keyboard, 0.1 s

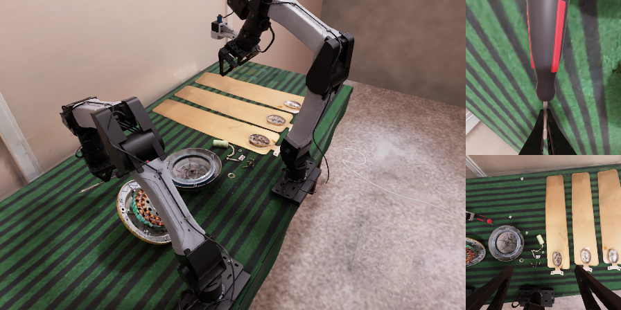R -3 385 921, -40 88 26, 56 1 83, 95. L -383 631 676, -5 99 10, 60 11 -79, 6. Camera 700, 0 63 78, 100 0 0

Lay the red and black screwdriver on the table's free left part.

L> a14 f1 s25 k1 q3 l1 x6
